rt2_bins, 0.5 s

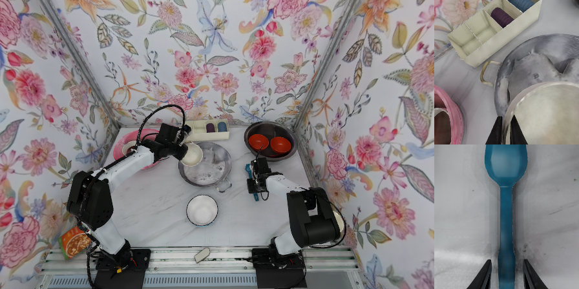R 306 -252 25, 37 5 -93, 12 -99 0, 37. L 439 94 171, 62 -27 -74, -57 -80 -18, 9. Camera -125 -64 872, 64 0 -77, -1 -100 0

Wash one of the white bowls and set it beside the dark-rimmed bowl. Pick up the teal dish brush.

0 127 128 136 135 82 127 151 123 94 125 140 120 92 255
